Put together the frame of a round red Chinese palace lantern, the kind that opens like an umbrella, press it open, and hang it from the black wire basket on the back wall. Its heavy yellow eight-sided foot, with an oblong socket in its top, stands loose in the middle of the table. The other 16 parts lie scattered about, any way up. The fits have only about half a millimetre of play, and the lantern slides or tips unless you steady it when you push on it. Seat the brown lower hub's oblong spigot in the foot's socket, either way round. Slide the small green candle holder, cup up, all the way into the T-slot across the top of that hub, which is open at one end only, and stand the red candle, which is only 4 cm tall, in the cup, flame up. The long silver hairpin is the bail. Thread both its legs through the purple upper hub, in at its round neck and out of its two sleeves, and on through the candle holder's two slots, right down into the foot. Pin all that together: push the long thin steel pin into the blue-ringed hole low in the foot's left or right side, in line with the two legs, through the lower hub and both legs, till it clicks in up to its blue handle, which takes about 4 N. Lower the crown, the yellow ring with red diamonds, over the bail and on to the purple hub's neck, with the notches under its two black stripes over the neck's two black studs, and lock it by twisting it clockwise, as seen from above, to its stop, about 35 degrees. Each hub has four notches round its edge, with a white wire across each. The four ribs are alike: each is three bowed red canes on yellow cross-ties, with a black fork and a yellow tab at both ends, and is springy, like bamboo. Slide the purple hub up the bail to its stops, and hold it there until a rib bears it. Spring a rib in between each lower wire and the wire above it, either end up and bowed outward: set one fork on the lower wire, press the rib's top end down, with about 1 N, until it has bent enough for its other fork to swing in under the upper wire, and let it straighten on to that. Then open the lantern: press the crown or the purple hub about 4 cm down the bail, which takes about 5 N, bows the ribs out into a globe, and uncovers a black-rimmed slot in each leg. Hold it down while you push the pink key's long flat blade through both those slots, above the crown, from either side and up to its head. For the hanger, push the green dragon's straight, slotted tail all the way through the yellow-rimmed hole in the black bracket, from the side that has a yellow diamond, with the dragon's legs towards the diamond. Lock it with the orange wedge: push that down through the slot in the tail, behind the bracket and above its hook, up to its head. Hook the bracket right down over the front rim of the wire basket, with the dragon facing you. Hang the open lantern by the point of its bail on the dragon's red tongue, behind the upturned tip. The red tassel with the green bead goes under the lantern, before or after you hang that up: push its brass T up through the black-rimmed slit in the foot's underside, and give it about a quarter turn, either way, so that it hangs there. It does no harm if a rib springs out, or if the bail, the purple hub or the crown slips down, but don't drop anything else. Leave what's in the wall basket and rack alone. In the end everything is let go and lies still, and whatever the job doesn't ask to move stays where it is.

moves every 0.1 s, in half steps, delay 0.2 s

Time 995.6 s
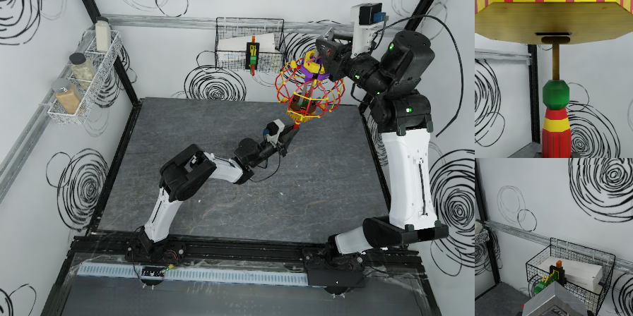C557 R552586394446498584584501554035 L553665394580465549553503415017

R500494500 L494480499
R500496500 L495482497
L495484497
L496486498
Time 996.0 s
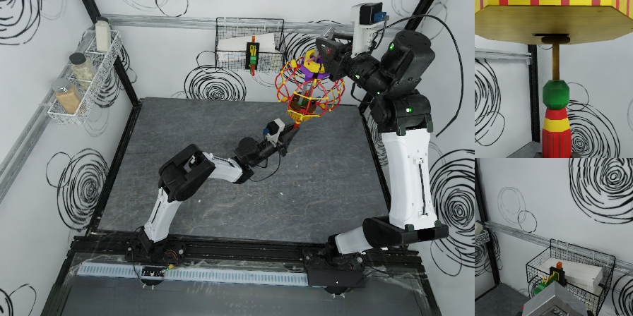C557 R551586394446497584584501554035 L553664394580466549553502415017

L496488498
L497490496
L497490496
L496490498
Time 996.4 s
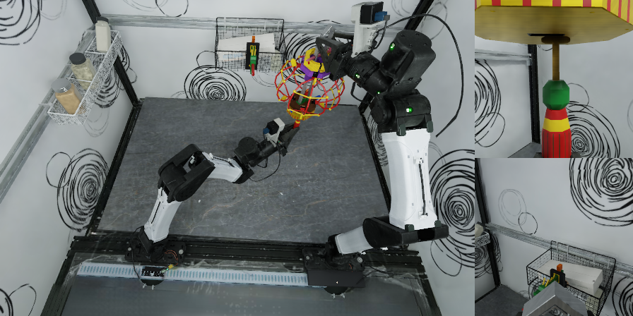C557 R551585394446496584584501554035 L553663393580466549553503415017

L496492498
R499504502 L496492498
R499504502 L496492498
R501504503 L496492498
R501504503 L496492498
R501504503 L498494499
R499504502 L498494499
R501504503 L498494499
R501504503 L498494499
R501504503 L498494499
R501504503 L498494499
R501504503 L498494499
R501504503 L498500499
R501504503 L498506499
R501504503 L498510499
R502504501 L496516498
R501506503 L496518498
R501506503 L496522498
R499506502 L499520497
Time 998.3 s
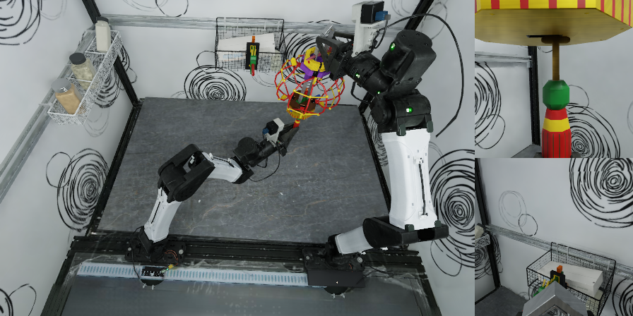C557 R551585394446496584584501554035 L552663393580464548553503415017

R499506502 L500518500
R501506503 L502516501
R502506501 L502516501
R502506501 L502516501
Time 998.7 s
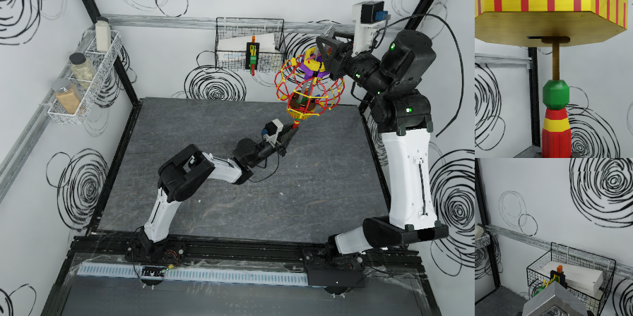C557 R551585394446496584584501554035 L552663393580464548553503415017

R499504502 L502516501
R499504502 L502516501
R502504501 L502516501
R502504501 L501516503
R502504501 L501516503
R499504502 L504514502
R499504502 L504514502
R499504502 L504512502
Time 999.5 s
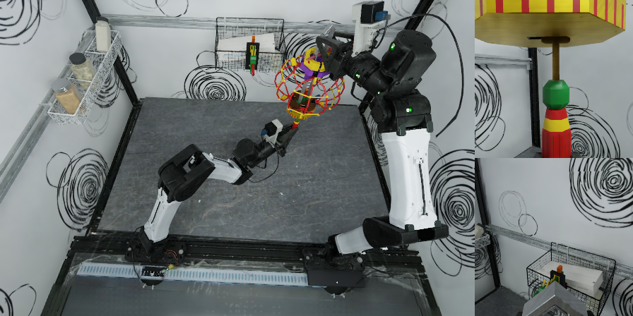C557 R551585394446496584584501554035 L552663392580463548553503415017

L503512504
L503510504
L503510504
L503508504
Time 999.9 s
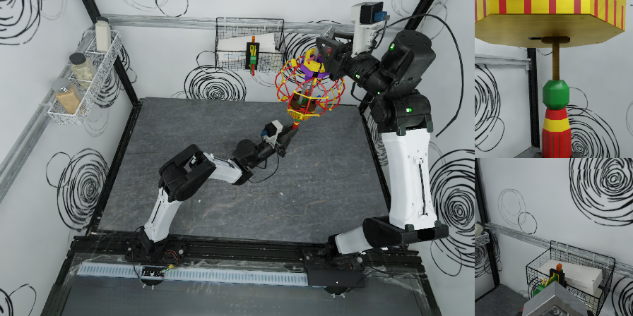C557 R552585394446497584584500554035 L552664392580463548552503415017

L501508503
L501506503
L502508501
L502508501
L502508501
L502506501
L502506501
L502506501
L502506501
L502506501
L503506504
L502508505
L503508508
L504508509
L503508511
L504506513
L504506513
R499496497 L504504513
R499496497 L504504513
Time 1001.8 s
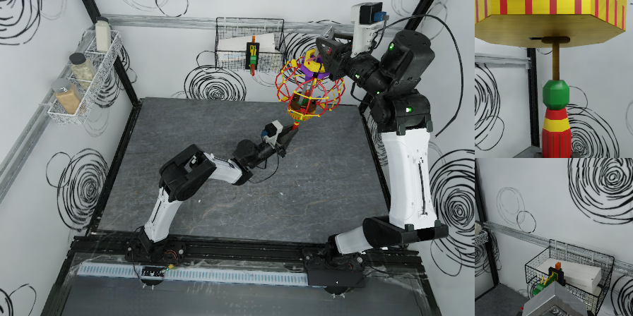C557 R552586394447497585585501553035 L552664392580463548552503415017

R499496497 L504504513
R499496497 L503504513
R499496497 L503504513
R499496497 L501504512
R499496497 L503504508
R499496497 L503504504
R499496497 L502504501
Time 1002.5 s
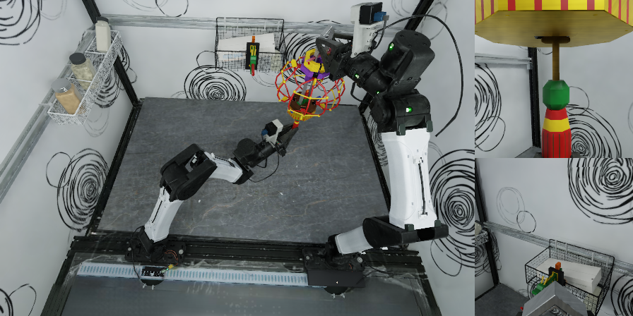C557 R552586394447497585585501553035 L552664394580463548553503415017

R499496497 L503506499
R499496497 L503506499
R499496497 L503506499
R499496497 L503506499
R499496497 L502506501
R501496498 L502506501
R501496498 L500506500
R501494498 L501504498
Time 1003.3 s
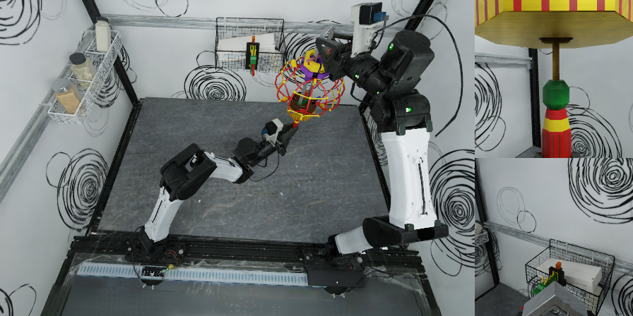C557 R552586394446498584584501554035 L552664394580463548553503415017

R501496498
R501494498 L501502498
R501496498 L500500500
R501494498 L501498498
R501494498 L499496497
R501496498 L499494497
R501496498 L499490497
R501496498 L499488497
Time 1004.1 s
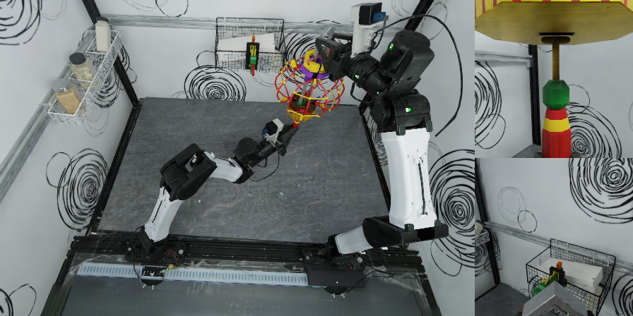C557 R551586394446498584584501554035 L552665394580464548552503415016

R501496498 L497484496
R501496498 L497480496
R501496498 L497478496
R501496498 L496474495
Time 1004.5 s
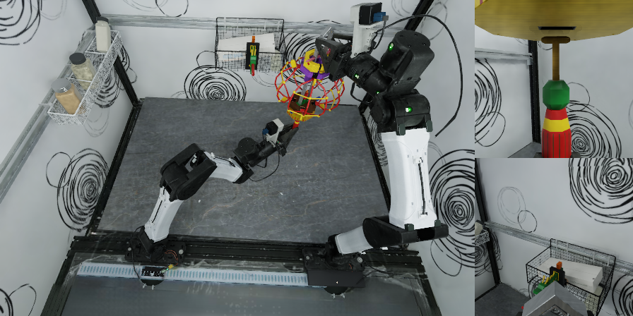C557 R551586394446498584584501554035 L553666395580465548552503415016

R501496498 L496470495
R501496498 L496468495503500495490
R501494498 L495468493503500495490
R501494498 L494466495505500494490
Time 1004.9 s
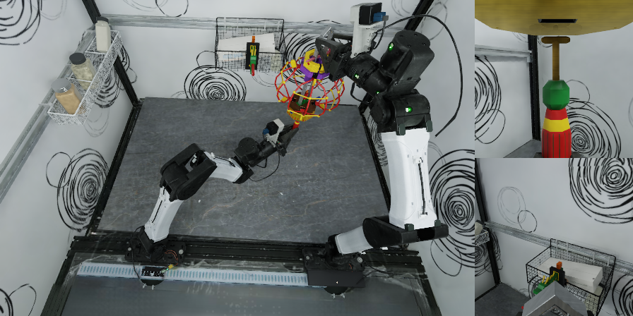C557 R551586394446498584584501554035 L553666395581467549552502415016

R501494498 L494466495505498494490
R501494498 L494466495505498494490
R501494498 L494466495505500494490
R501494498 L494466495505500494490
R501494498 L494470495505500496490
R501494498 L496478495
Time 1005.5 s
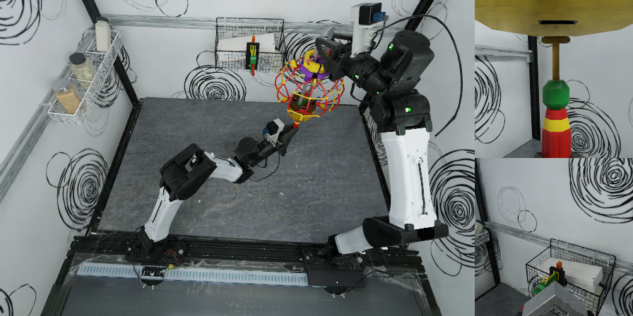C557 R551586394446498584584501554035 L553665395580466549552502415016

L496484498
L497484496
L497486496
L496486498
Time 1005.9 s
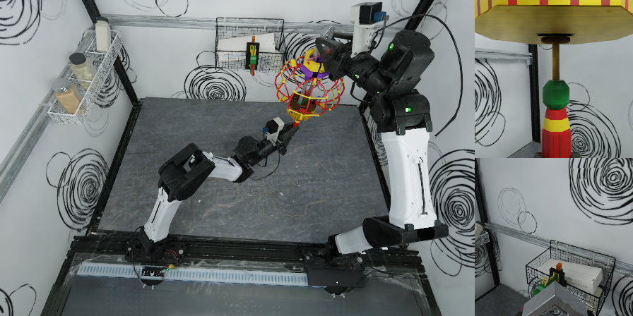C557 R551586394446497584584501554035 L552664395580466549552502415017

L496486498
L496488498
L497488496
L496490498
L496492498
R501504503 L498492499
R501506503 L499494497
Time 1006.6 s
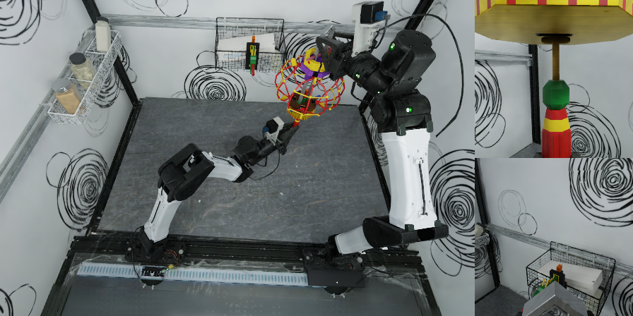C557 R552585394446496584584501554035 L552663394580465549552502415017

R501506503 L499494497
R499506502 L498494499
R499504502 L498494499
R499506502 L498494499
R499504502 L499494497
R501506503 L498494499
R501506503 L498496499
R501506503 L498496499
R499506502 L503504499
R501504503 L505520503
R500504504 L504520505
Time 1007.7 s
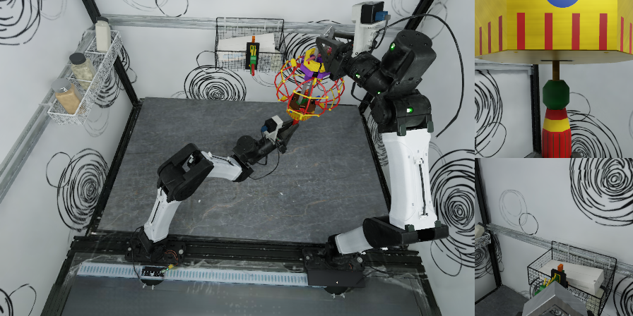C557 R551585394446496584584501554035 L552660394579462548553503415017

R500504504 L504518505
R503504506499504497490 L504518505495498504490
R507504508499508497490 L503518506495494504490
R511504510499514497490 L502518510496490503490
R514504512499518497490 L499518511496486503490
R519504512499524497490 L495516513496480503490
R525504513499530497490 L494516515496476503490
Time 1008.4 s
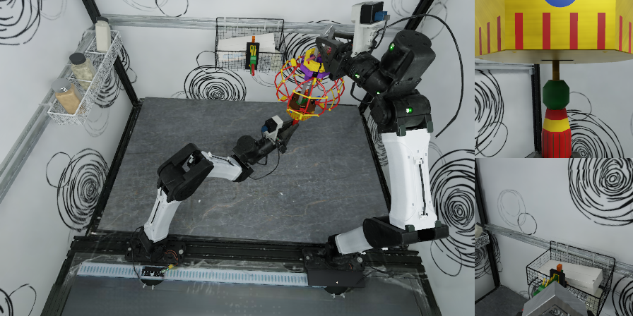C557 R551585394448496585585501552035 L551660394578462549554503416017

R527504509499532497490 L494516512496474503490
R526502507499534497490 L494516511496472503490
R526502502501534498490 L494514508495472502490
R527502500501536498490 L494514508495472502490
